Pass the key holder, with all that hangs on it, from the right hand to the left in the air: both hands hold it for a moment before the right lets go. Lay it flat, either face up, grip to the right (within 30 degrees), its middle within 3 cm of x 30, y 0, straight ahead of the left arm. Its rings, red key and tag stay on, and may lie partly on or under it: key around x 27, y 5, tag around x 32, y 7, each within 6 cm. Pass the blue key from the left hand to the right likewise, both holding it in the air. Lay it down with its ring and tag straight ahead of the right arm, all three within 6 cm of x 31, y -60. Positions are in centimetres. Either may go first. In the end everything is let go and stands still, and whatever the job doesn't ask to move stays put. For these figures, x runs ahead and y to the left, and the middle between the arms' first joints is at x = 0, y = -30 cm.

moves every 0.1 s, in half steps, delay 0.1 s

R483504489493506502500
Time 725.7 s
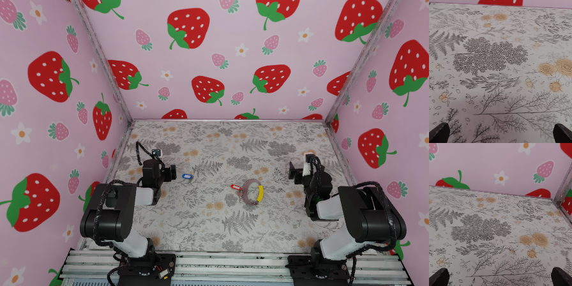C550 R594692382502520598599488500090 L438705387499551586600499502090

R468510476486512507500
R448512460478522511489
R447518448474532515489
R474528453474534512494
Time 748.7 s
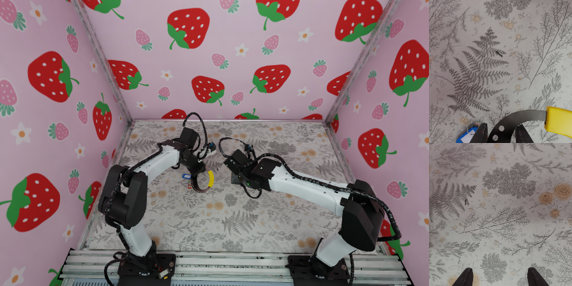C550 R527683362491581558599515494048 L482698379537589526556501417024

R487512500479480529500 L449480484500514490490
R494514501476478532500 L431480480499514489490
R493510502481484526500 L449480484499510492490
R487508497482480529500 L451482483499512492490
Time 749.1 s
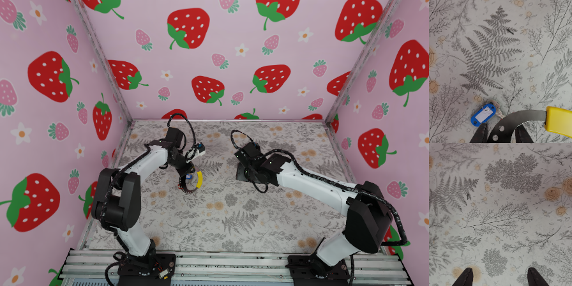C550 R530684363481585550597524496048 L471698379538589525553501415024

R486508499480478530500 L450484479498514490490
R492508501478478533500 L435484478498516490490
R493504502484482529500 L448482481498510490490
R487504497483480530500 L454482480499514489490
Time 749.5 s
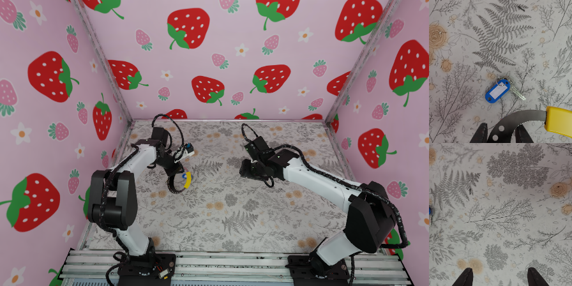C550 R533685365470586541594533498048 L459698379538589523551501414024

R488504495482478532500 L452480479499514489490
R494504501479478535500 L440480482500516487490
R493504499483482527500 L453478488500510490490
R488506495482480529500 L458482491502512488490
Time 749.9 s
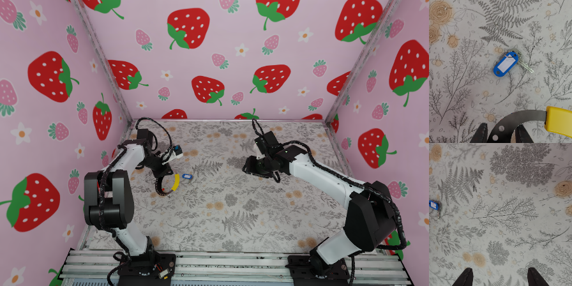C550 R535684367460585534590543500048 L448698377539589522548500412024

R489510494477478531500 L455490492499512489490
R494512498473476532500 L445494491497512487490
R502512507470476537500 L431508495497508487490
R499510504467472543500 L437518495497508487490
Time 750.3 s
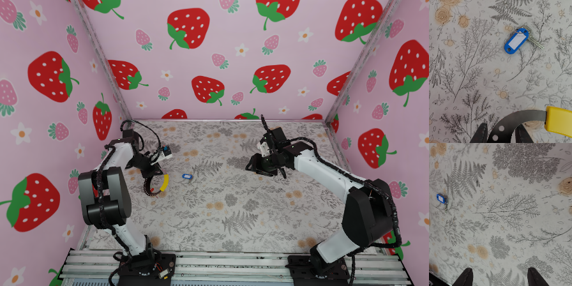C550 R538685368450583525586551500048 L437698376540589521545502411024

R493506496474474538500 L464514494497508487490
R494504492471474541500 L494526495499506486490
R496500492468472546500 L514534499500506487490
R503498500464470550500 L533550501499502486490
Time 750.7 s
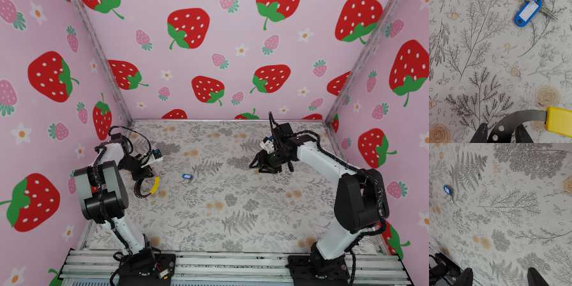C550 R542687371439578511579562500048 L428703376540589520542502409024

R510502500461472551500 L547562500497502485490
R497500485469476544500 L543544502499500486490
R492494478471480541500 L548534508500498487490
R491488477474484538500 L544526513500496487490
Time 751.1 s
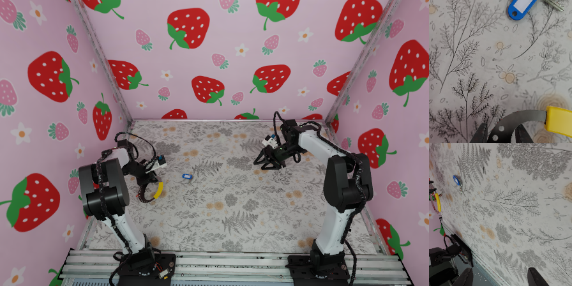C550 R546689375428569495569572499048 L432712375541589519540501408024

R492488488478488536500 L542526509499494486490
R493494489480492530500 L542526506496494486490
R490496484482496524500 L539522503496494486490
R486494486485498521500 L537518502496494486490
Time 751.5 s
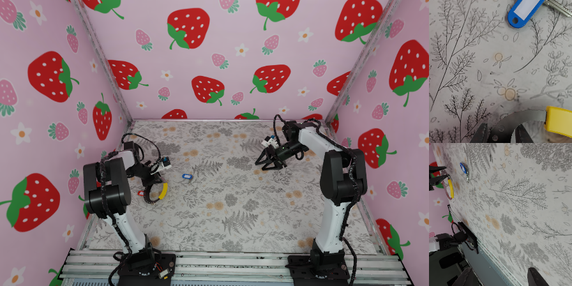C550 R547688374424563487564577499048 L436716377541589520540503408024

R485494490486500520500 L534516500495494488490
R485496493486502520500 L530512499493496486490
R485496496488502518500 L530510499493496486490
R485496496488502518500 L531510497492496488490
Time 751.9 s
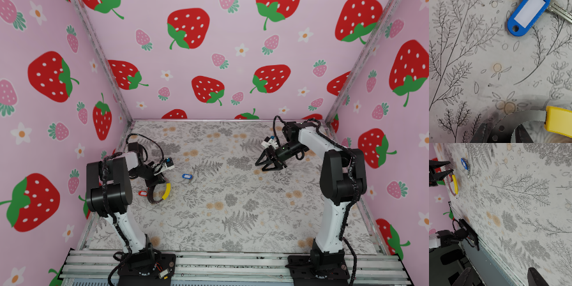C550 R547688373423562485563578500048 L438718377541589521540503409024

R485496496488502518500 L534510497492496488490
R487496497488502518500 L531510494492496488490
R487496497488502518500 L523510491492496488490
R487498497488502518500 L518506491492496488490
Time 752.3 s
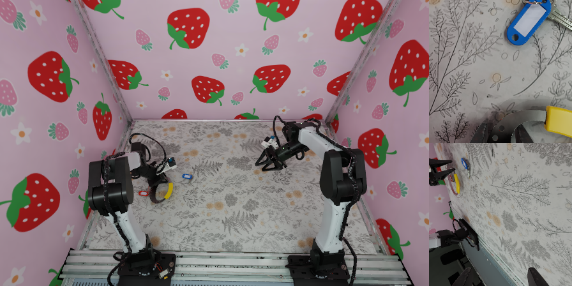C550 R547688373423562485563578500048 L440719378541589521540503408024

R485498496488504518500 L518504491492496488490
R487498494488504518500 L518504491492496488490
R487500494488504518500 L516504490492496488490
R487500494488504518500 L516504490492496488490
R487500494486504517500 L516504490492496488490
R487500494486504517500 L516504490492496488490
R487500494488504518500 L516504490492496488490
R488500495488504518500 L516504490492496488490
R488500495488504518500 L516504490493498489490
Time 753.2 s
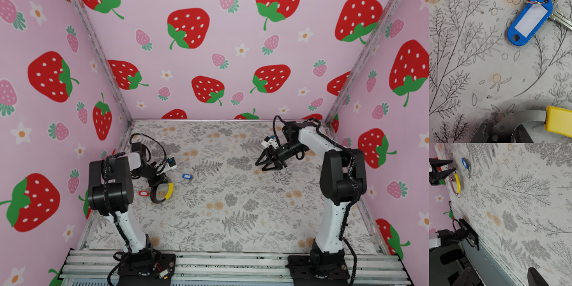C550 R547687373423562485563578500048 L441719378542588521541503409024

R487500494488504518500 L513502490494498492490
R487500494486504517500 L511500493495500493490
R487500494486504517500 L507498495
R488500495488504518500 L507498495
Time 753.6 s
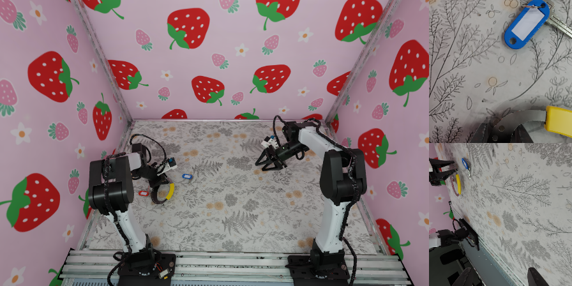C550 R547687373423562485563578500048 L442720378544587520542500409024

R488500495488504518500 L505498497
R487500494488504518500 L504498498
R487500494486504517500 L504498498
R488500495486504517500 L504498498
R488500495488504518500 L504498498
R488500495488504518500 L504498498
R487500494486504517500
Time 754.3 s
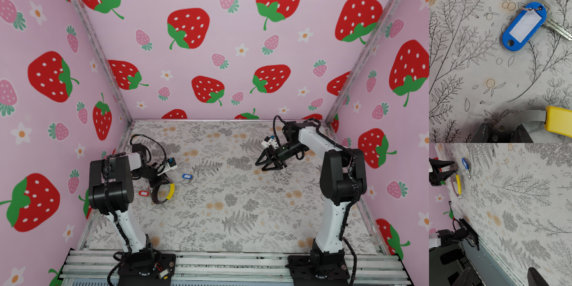C550 R547687373423562485563578500048 L442720377545587520542499409024

R487500494486504517500
R488500495486504517500
R488500495488504518500
R487500494488504518500
R487500494486504517500
R488500495486504517500 L500498503502500501528
R488500495486504517500 L500498503502500501528
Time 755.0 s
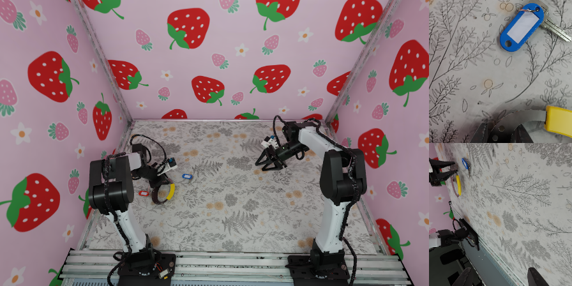C550 R547687373423562485563578500048 L443720377546587519542498409025

R487500494486504517500 L500498503502500501523
R488500495486504517500 L497500503
R488500495486504517500 L496500505
R487500494488504518500 L496500505
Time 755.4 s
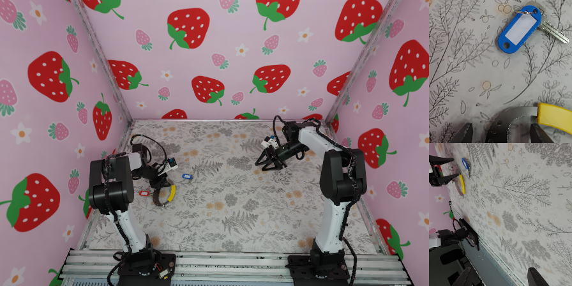C550 R547687373423562485563578500048 L443719377546587519542498409050

R488500495488504518500 L495482506
R487500494486504517500 L495464509
R487500494486504517500 L497444513500496503500
R488500495486504517500 L500432513502492504500
R488500495486504517500 L510438503499480507500
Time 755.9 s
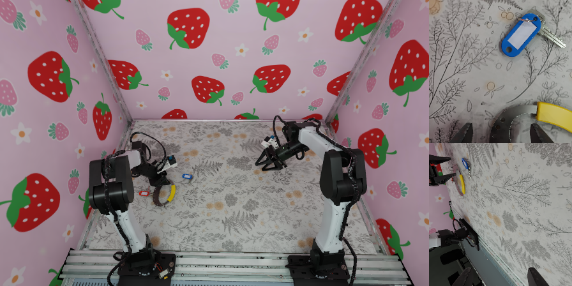C550 R547687373423562485563578500048 L443716378546587518542496409050

R487500494486504517500 L518448497495470512500
R487500494486504517500 L522464492491460514495
R487500494486504517500 L521482487488452518495
R488500495488504518500 L518494484485444519494
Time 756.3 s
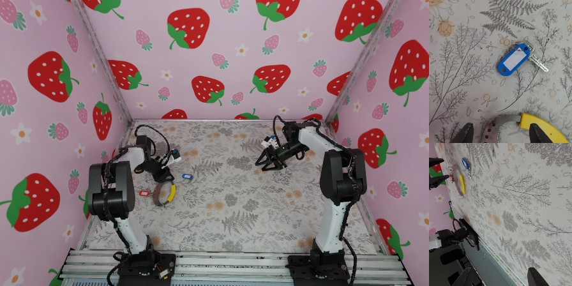C550 R547687373423562485563578500048 L449709377543588519552493415047

R488500495488504518500 L516496490488440521500
R488502495486504517500 L511492499492438522495
R491502495487502515500 L510490500495438522500
R491504495487502515500 L509488502495436522500
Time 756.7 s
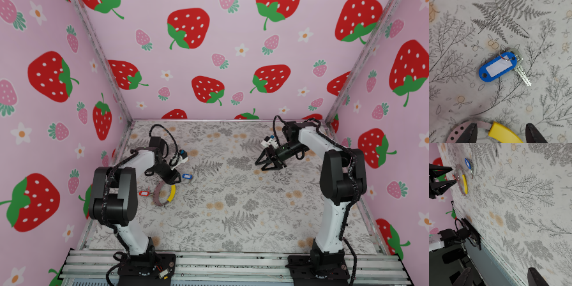C550 R546687373422561485561579500048 L455710373532593517570489429041

R491502495489502514500 L507488501495436522500
R491500495489502514500 L507488501495436522494
R491500495489502514500 L507484501495436522494
R491500495489502514500 L509486505498440522495
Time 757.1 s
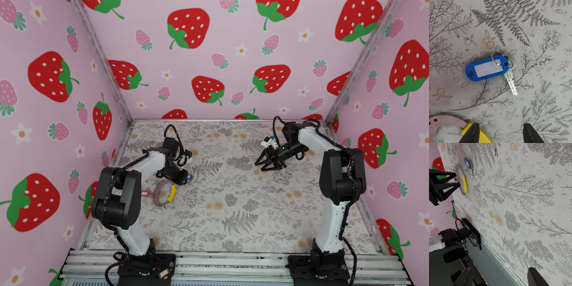C550 R546687373422560485561579499048 L461710369520597515586490450036

R491500498489502514500 L505490509500446518500
R491500498490502512500 L501498508499452517500
R491498498491504514500 L490502510500464516500
R491496498491504514500 L488502511503470515500
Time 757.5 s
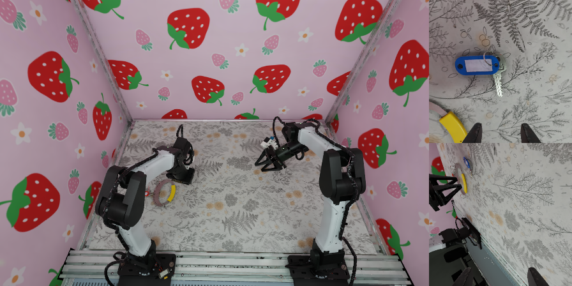C550 R546688373422560484561579498048 L466709368512598514595493469033

R491496498491504514500 L490502512504476514500
R491496498491502514500 L493504512505480512500
R491496498491504514500 L494506513505482512500
R491496498491504514500 L494504513505482512500
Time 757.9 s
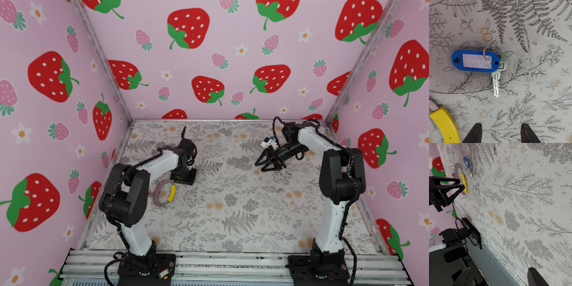C550 R546688373422560484561579498048 L467711366508599512598494479033

R491496498491504514500 L493502515508484512500
R491496498491504514500 L489498517510488510500
R491496498491504514500 L485494519510492510500
R491498498493502512500 L483494520510494510500
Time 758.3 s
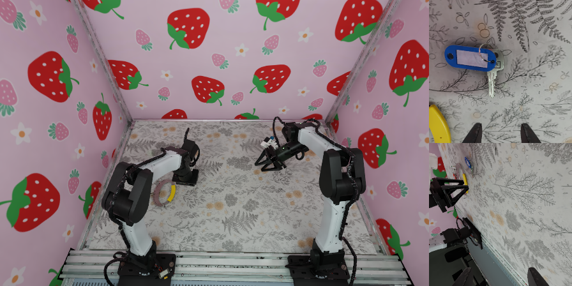C550 R546687373421559484560580498048 L469712366506599511599495484033

R494502498492502509500 L485494519510496510500
R495504496493500505500 L485494519510496510500
R498504496495500503500 L485494519510496510500
R498502496 L485494519510496510500
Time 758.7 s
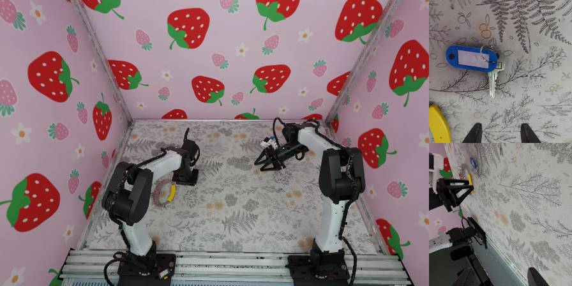C550 R546687373419556484557582496048 L468712366506599511599496484033

R498502496 L485494519510496510500
R498502496 L485492519510498510500
R498502496 L485492519511498509500
R498504496 L485494519508498509500
R500504497 L484494516508498509500
L484494516508498509500
L484494516510498510500
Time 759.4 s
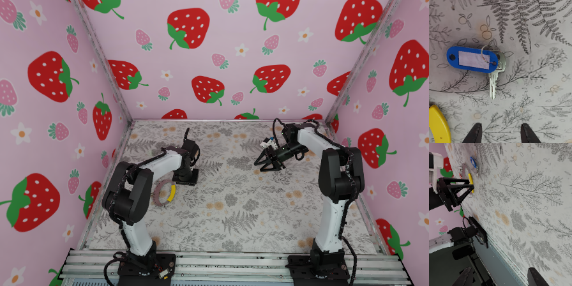C550 R545688373418555483557582495048 L468712366506599511599496485033

L484494516510498510500
L484494516508498509500
L484494516509498508500
L484494516511498509500
L484494516509498508500
L484494516508498509500
L484494516509498508500
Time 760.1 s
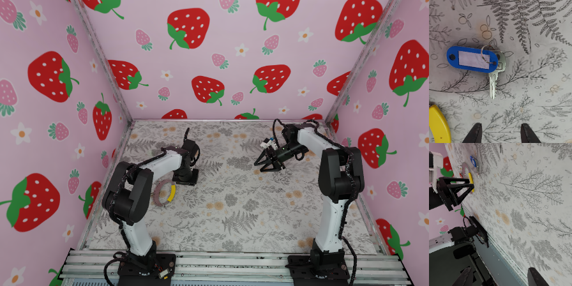C550 R545688373418555483556582494048 L468712366506599511599496485033

L484494516511498509500
L484494516510498510500
L484494516509498508500
L484494516509498508500
L485498519508498509500
L484502523508500509500
L482508524508500509500
L483510527509502508500
L484506529511504509500
L486506530512504507500
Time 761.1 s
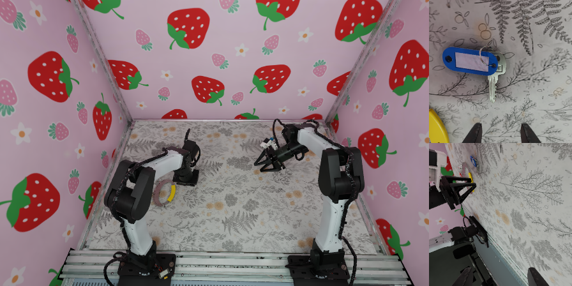C550 R545688373418555483556582495048 L469714366505599510599496484033

L485508531511504509500
L483508530511502509500
L483510530509502508500
L482508532511502506500
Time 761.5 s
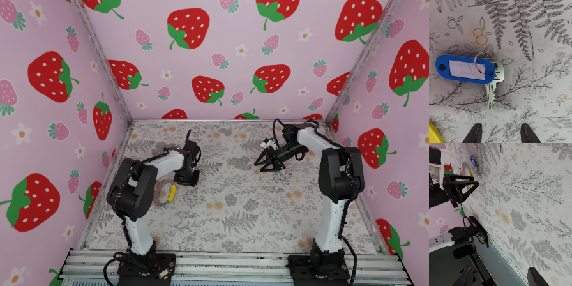C550 R545688373418555483556582495048 L469716367505599509598497482033

L482504529512502507500
L483506527512500507500
L482508524511500506500
L482514522509500508500
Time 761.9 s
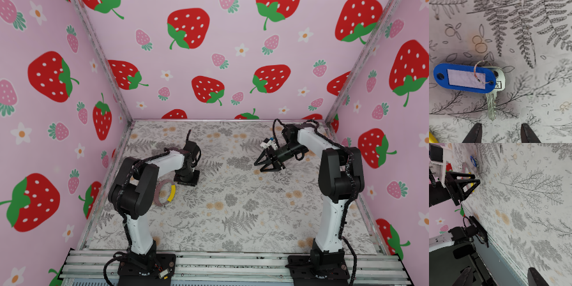C550 R545688373418555483556582495048 L469718368505599510598497481033

L480518518509498508500
L480520515509498508500
L479522513508498506500
L479524513506498508500
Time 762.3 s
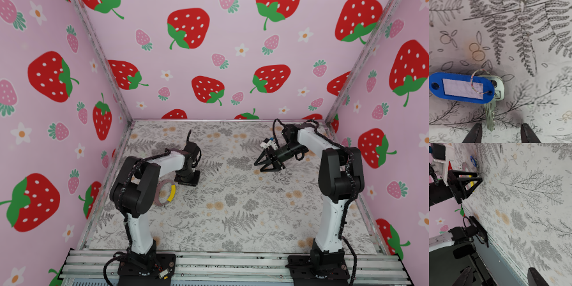C550 R545688373418555483556582495048 L469720369506599511598496480033

L500500500500500500500
hold
hold
L495500503
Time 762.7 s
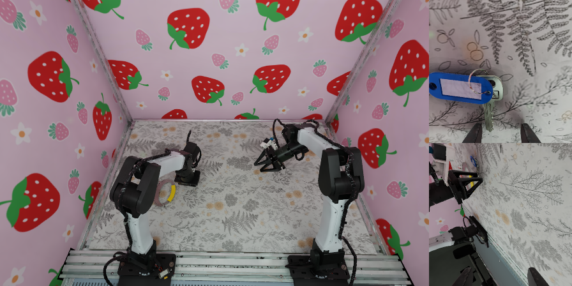C550 R545688373418555483556582495048 L469720369506599511598496480033

L492502504502498504467
L492502504502500504467
L491500505503498503487
L491500505503498503495
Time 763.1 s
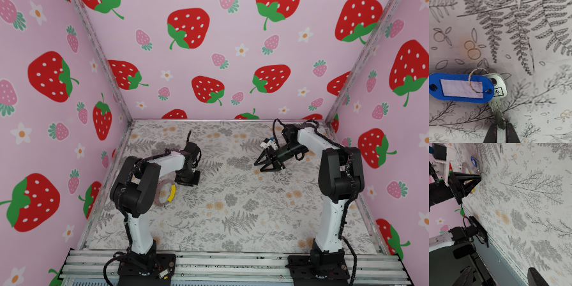C550 R545688373418555483556582495048 L470720369507599510598495480007

L492500506502500504495
L493500505502500504495
L493500505
L492500506
L491500505
L492500506
L492500506
L492500506
L492500506
L493500505
L493500505
L493500505
L493500505
L493500505
L495500503
L496500505
L496500505
L496500505
L496500505
L495500503
L495500503
L497500503
L497500503
L497500503
L497500503
L497500503
hold
L499484504
L501470508
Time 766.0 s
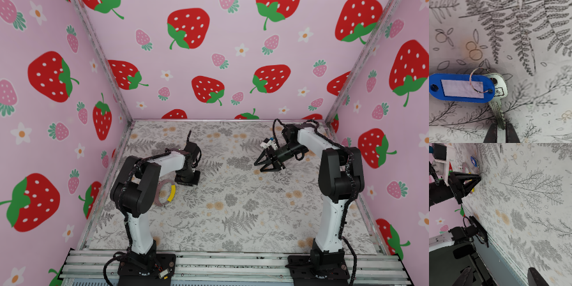C550 R545688373418555483556582495048 L469720369506599510598496480007

R497500500 L512450510501498496495
R492500501 L524438509502498491495
R481502505 L548440498498496480495
R469506506 L570442490496494471495
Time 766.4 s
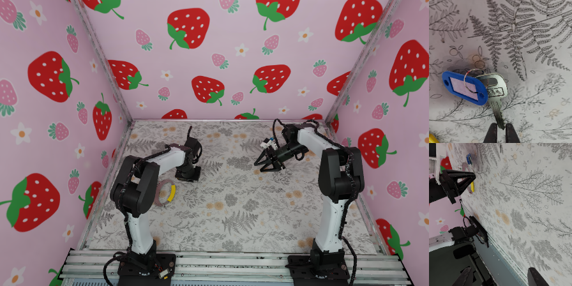C550 R545688373418555483557582494048 L471715372506599512598496481007

R474504507 L563454487497494472495
R462506508 L577454485497494466495
R457508511 L585452485496492461495
R460510511 L580450491498492462495
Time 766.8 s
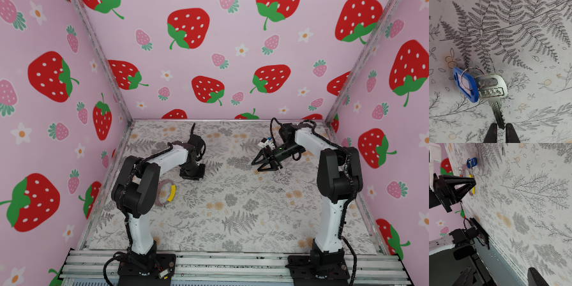C550 R542688373418555483557582494048 L478711371515598509598486483007

R456510513 L592446492500492459495
R455508514 L598442498501492454495
R459504515 L589444498503492458495
R456504516 L592440501503492456495
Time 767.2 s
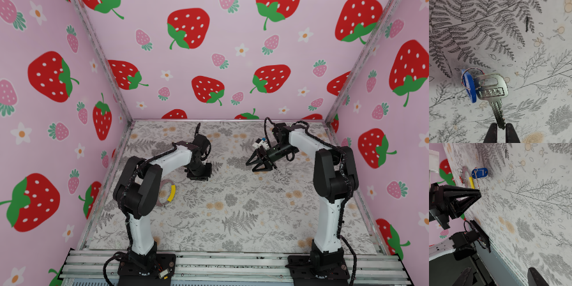C550 R536690374419556482557582493048 L489709370528596508595473487007

R459504515 L590440501503492456495
R459504515 L587438501503494456495
R467502512 L571444502504496464495
R467502512 L563446502504496467495
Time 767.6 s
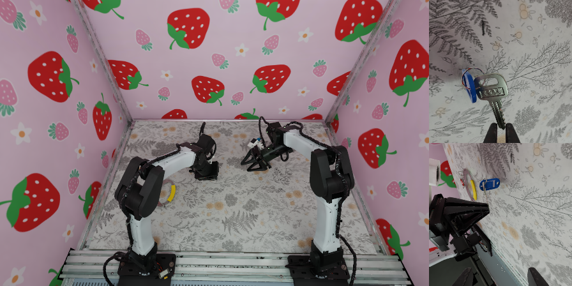C550 R532691375419556482557582493048 L499707369541591508591460491007

R467500512 L557448500504498470495
R466502510 L554448500504498470495
R468502510 L551450498504500473495
R473500511 L545452498505500475495
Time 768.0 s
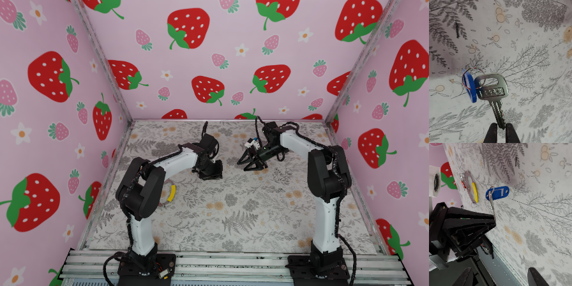C550 R528692376419555483557582493048 L504705370547588509588453494007

R473500511 L537456496505500478495
R473500511 L530458499505502481495
R471502510 L524460496504502483495
R472502508 L522462495503502484495
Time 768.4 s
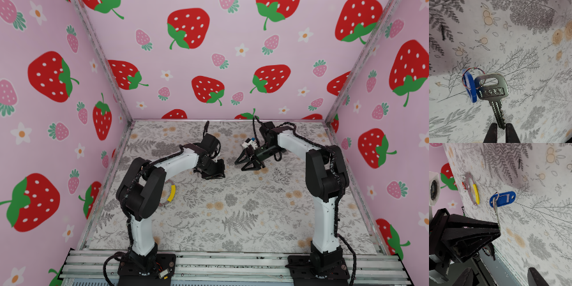C550 R526692377419555482557582492048 L507704370550586510587450495007

R478500508 L519462495504502485495
R484498507 L519464495504504485495
R488498505 L519464495504504485495
R489498507 L519464495504504485495
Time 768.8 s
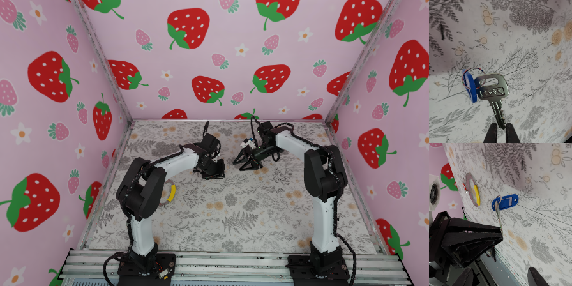C550 R524692377418555482557582492048 L507704370550586510586450495007

R489498507 L519464495504504485495
R489498507 L519464495504504485495
R489498504 L519464495504504485495
R489500504 L519464495504504485495
R489500504 L519462495504504485495
R489500504 L518466497506502487495
R489500504 L513472497505502491495
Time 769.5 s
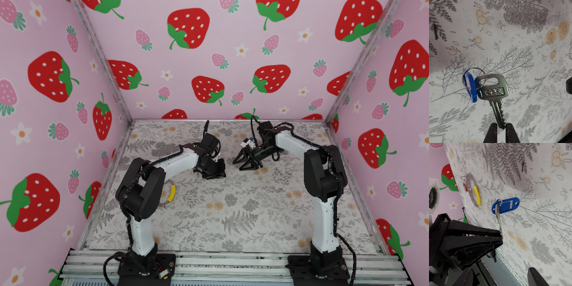C550 R524692377418555483557582492048 L508703370553584510585447494007

R489500504 L510482498502502494495
R492500504 L507488495
R493500502 L507488495
L507488495
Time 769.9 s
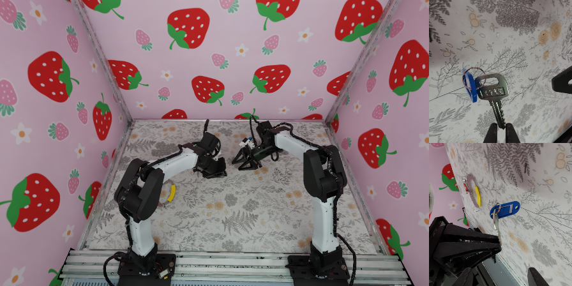C550 R523692378418555483557582493048 L509701370554583511584446493007

L505488497
L505488497
L505490497
L505490497
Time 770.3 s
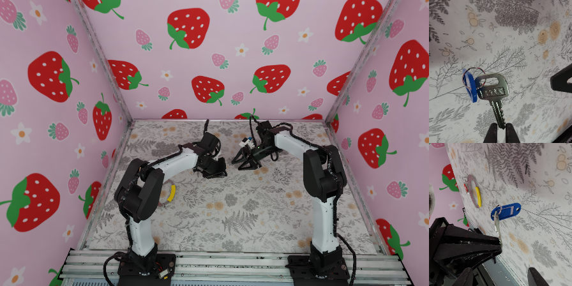C550 R522692378418555483557582493048 L509701370555583510584446493007

L504490498
L504490498
L504490498
L504490498
L504490498
L504490498
L501492498
L500494500
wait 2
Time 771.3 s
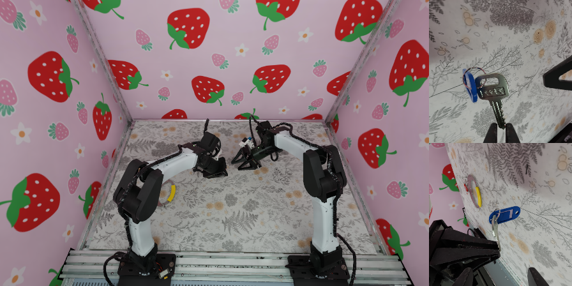C550 R522692378418555483556582494048 L510700369556582511583445493007

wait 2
R492506501
R483510502
R470518501
R466524503
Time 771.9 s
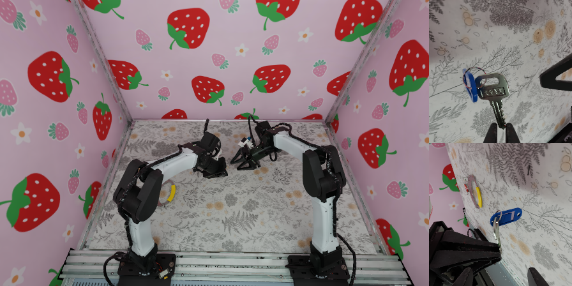C550 R521693378418555483556582494048 L510700369556582511583445493006

R475520505
R479520506
R482516509
R481516508
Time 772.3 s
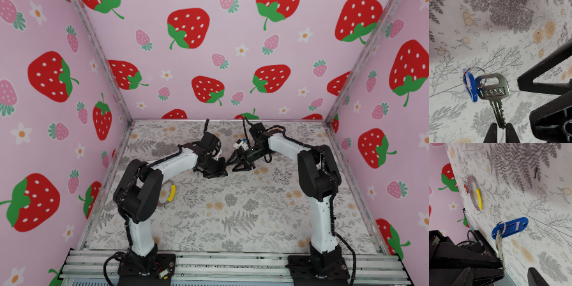C550 R516695378418554482556583494048 L510700369556582511583445493006

R483516504
R485516506503502500500
R488516508
R488518508
